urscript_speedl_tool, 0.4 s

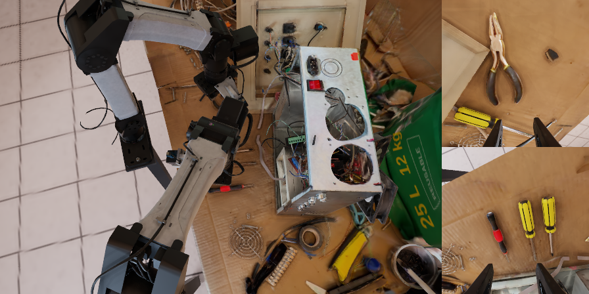R -3 712 210, 3 100 7, 12 -8 99, 47. L -14 753 448, -1 100 0, -79 -1 -62, 35. Camera 817, 0 94 35, 100 0 0

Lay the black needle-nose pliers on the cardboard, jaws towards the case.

speedl(in_tool([0.002, 0.000, -0.003, -0.01, 0.01, -0.01]), a=5) # right
rq_move(125) # right
speedl(in_tool([0.014, 0.007, 0.026, 0.00, 0.00, 0.00]), a=5) # left
rq_move(161) # left
